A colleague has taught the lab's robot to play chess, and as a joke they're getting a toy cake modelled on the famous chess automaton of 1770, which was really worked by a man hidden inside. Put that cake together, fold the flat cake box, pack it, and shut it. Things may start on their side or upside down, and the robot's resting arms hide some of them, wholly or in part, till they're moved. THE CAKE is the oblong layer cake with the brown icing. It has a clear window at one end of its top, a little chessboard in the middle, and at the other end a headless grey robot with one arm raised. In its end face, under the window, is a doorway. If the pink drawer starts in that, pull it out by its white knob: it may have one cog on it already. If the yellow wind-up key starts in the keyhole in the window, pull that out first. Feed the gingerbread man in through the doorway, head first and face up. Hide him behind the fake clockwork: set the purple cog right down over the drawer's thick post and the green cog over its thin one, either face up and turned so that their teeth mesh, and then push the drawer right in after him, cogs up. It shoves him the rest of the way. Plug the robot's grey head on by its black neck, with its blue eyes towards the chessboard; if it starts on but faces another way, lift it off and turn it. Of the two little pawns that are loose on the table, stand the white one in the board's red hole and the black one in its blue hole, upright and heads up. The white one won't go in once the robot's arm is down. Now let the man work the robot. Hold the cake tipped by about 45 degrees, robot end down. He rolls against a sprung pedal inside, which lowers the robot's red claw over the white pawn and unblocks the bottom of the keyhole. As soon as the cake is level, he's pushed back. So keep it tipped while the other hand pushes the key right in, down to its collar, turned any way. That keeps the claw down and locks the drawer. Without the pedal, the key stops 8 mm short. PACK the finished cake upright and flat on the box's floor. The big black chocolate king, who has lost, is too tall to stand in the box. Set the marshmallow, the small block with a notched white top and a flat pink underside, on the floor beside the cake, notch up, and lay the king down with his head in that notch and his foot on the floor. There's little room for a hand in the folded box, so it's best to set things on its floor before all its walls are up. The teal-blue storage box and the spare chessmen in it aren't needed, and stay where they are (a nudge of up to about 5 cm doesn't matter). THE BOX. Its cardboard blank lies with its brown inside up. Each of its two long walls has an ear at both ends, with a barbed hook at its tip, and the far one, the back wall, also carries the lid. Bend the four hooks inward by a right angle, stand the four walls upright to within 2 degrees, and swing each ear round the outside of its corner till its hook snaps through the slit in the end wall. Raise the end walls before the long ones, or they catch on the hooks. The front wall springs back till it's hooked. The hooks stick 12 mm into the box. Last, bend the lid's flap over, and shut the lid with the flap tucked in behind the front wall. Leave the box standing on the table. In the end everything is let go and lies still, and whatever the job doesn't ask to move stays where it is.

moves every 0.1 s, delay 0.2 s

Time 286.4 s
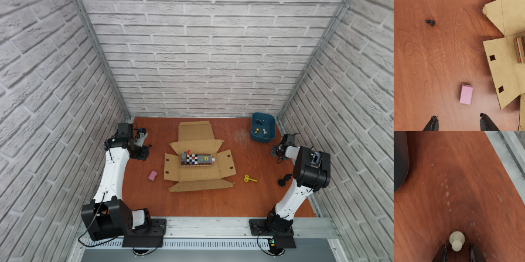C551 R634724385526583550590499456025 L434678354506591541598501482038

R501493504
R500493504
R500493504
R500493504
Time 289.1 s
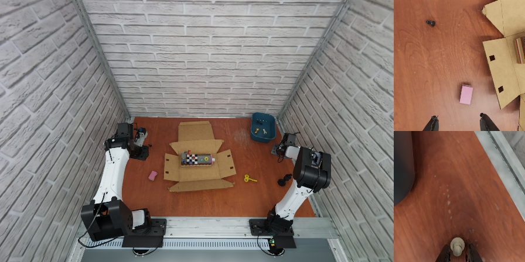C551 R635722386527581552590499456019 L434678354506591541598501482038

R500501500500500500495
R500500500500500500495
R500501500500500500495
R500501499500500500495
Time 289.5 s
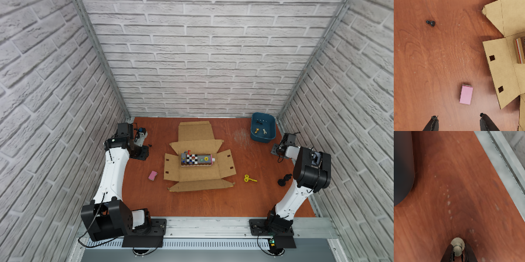C551 R635722386527581552590499456011 L434678354506591541598501482038

R500501499500500500495
R500501499499500500495
R499501499499500500495
R500501499499500500508
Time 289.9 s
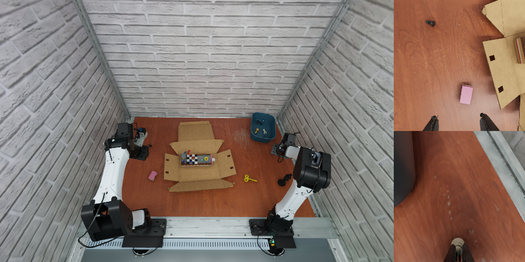C551 R635722386527581552590499456008 L434678354506591541598501482038

hold
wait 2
R499493499
R499484499
R496477499500499501500
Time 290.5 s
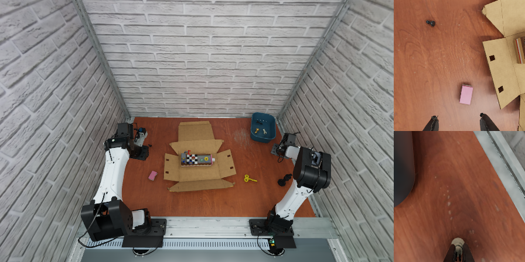C551 R635722386527581552590499456008 L434678354506591541598501482038

R492475498500498501500
R477481494498493501500
R464488492497489501500
R464496492496489501500
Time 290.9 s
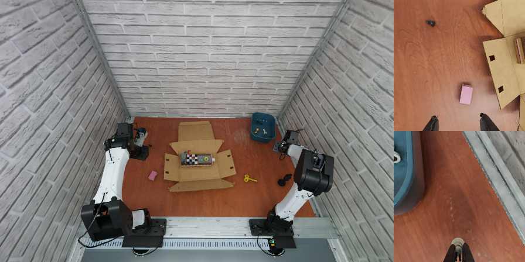C551 R635713387527579554590499456008 L434678354506591541598501482038

R457502490495487502500
R455507486494487502500
R451508484494485502500
R448506485495484501500
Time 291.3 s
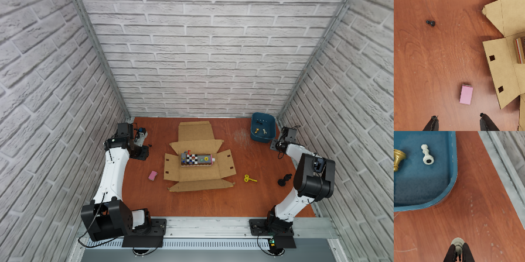C551 R626707387522578558594499466008 L434678354506591541598501482038

R448504487496484501500
R449505487496484501500
R464508488496489501500
R465508487495489501500
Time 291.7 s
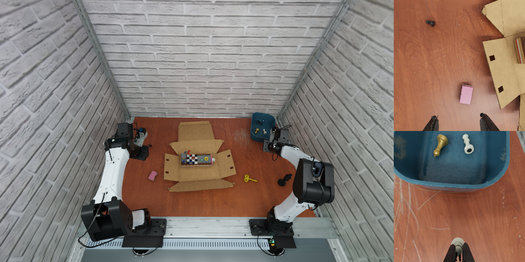C551 R611705385513579560598498482008 L434678354506591541598501482038

R462508486495488501500
R453507485495485500500
R463508486495488501500
R464509486495489500500
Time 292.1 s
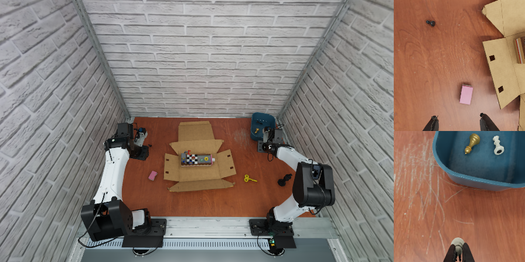C551 R599704384505579562600498494008 L434678354506591541598501482038

R463510486495488500500
R454509485495486500500
R465509486496489500500
R467508486496489500500
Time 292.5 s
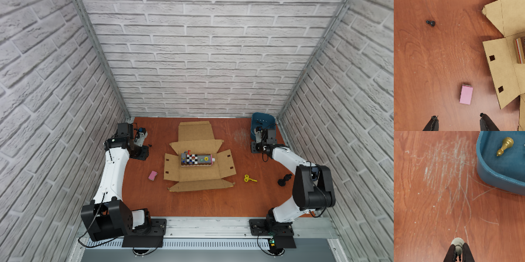C551 R588702383497579562600498506008 L434678354506591541598501482038

R465508486496488500500
R455507485496485499500
R465508487496488500500
R466506488496489500500
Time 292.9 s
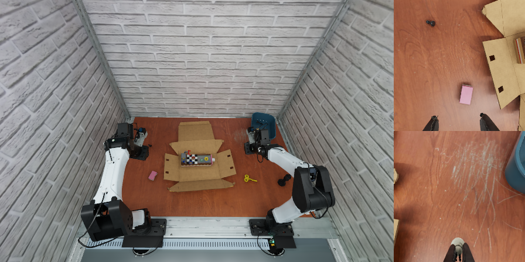C551 R576702381490579561598498518008 L434678354506591541598501482038

R464504490497488500500
R455502490497486499500
R465502492498489499500
R466505493497489499500
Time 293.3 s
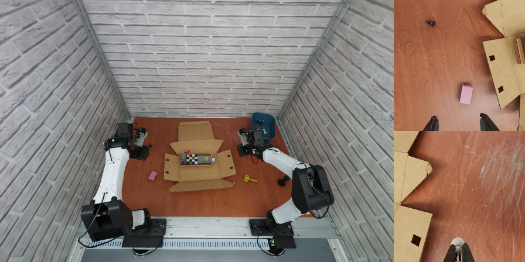C551 R565701379483579558595498531008 L434678354506591541598501482038

R465509492496488499500
R455509491496485499500
R465511492495488499500
R465513491495488498500
